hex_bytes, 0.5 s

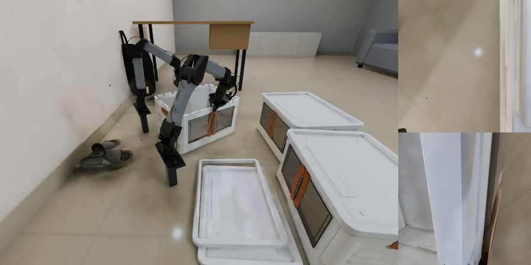R 88 467 1054, -25 92 29, 55 38 -74, 20. L -124 450 1348, 9 89 44, 55 33 -77, 92. Camera 728, 0 52 86, 100 0 0

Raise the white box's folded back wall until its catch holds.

8127397208098217F773783C8CE7277BF7FA7E8000
